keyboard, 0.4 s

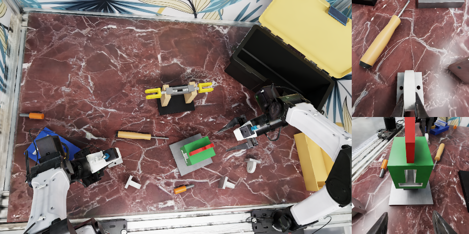R 297 764 124, -81 48 -34, -38 1 92, 59. L -70 830 58, 64 72 26, 38 0 -92, 12. Camera 857, 17 96 24, 98 -17 0

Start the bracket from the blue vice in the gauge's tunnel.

L> d10 r49 s2 k2 q2 l1 x12
